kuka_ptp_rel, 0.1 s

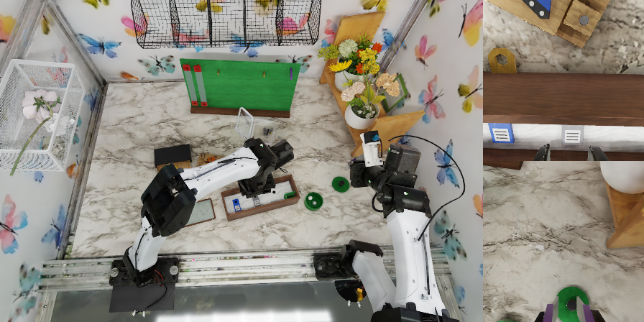R joints -16 48 43 -41 -12 -12, 259 -325 175, 70 6 -71, 8 -100 0, 31. L joints -57 122 101 -70 2 -70, 222 -31 68, -1 1 -100, 23 -97 -2, 28. Camera -91 16 901, 45 -1 -89, -3 -100 0

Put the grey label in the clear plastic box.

R: GRIP(28.9)
L: PTP_REL {A1 -0.01, A2 0.07, A3 -0.64, A4 0.85, A5 -0.01, A6 -0.02}
L: GRIP(27.3)
